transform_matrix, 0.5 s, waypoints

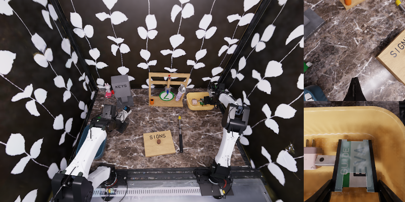R 534 -421 61, 47 -2 -88, -3 -100 1, 69. L 269 224 173, 47 -33 -82, -58 -82 0, 0. Camera -131 74 873, 64 -2 -77, -1 -100 1
right matrix: 0.883 -0.029 0.469 0.534 -0.021 -1.000 -0.023 -0.421 0.469 0.011 -0.883 0.061; gripper: 0.069
left matrix: 0.665 -0.577 0.474 0.269 -0.472 -0.817 -0.331 0.224 0.578 -0.004 -0.816 0.173; gripper: 0.000

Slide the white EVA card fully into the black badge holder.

right matrix: 0.885 -0.022 0.466 0.534 -0.015 -1.000 -0.020 -0.421 0.466 0.011 -0.885 0.062; gripper: 0.083
left matrix: 0.666 -0.577 0.474 0.268 -0.472 -0.817 -0.331 0.224 0.578 -0.004 -0.816 0.173
